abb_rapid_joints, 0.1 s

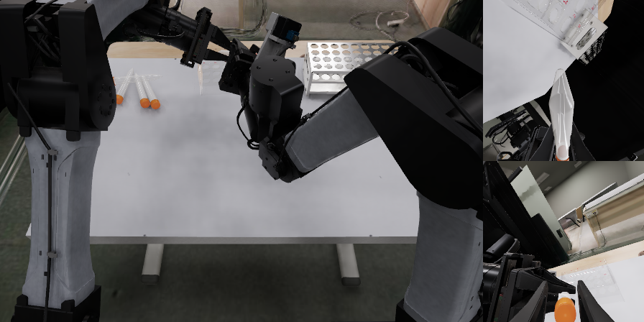R joints 34 111 48 67 24 28, 456 3 187, 98 19 5, 19 -85 -49, 36. L joints -7 138 126 -67 62 -53, 476 19 154, -2 -88 -47, 64 -37 67, 14. Camera -60 9 559, 59 0 -81, 0 -100 0
T_ROB_R: MoveAbsJ [34.5,111.3,47.5,66.6,23.7,27.9], vmax, fine, tool0;
T_ROB_R: g_MoveTo 36.3;
T_ROB_L: MoveAbsJ [-7.2,138.1,125.9,-66.7,61.6,-53.5], vmax, fine, tool0;
T_ROB_L: g_MoveTo 14.5;

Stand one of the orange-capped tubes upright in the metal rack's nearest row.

T_ROB_R: MoveAbsJ [34.6,111.4,47.1,65.2,23.5,27.7], vmax, fine, tool0;
T_ROB_R: g_MoveTo 0.0;
T_ROB_L: MoveAbsJ [-7.5,137.7,125.4,-66.2,61.9,-53.8], vmax, fine, tool0;
T_ROB_L: g_MoveTo 0.0;
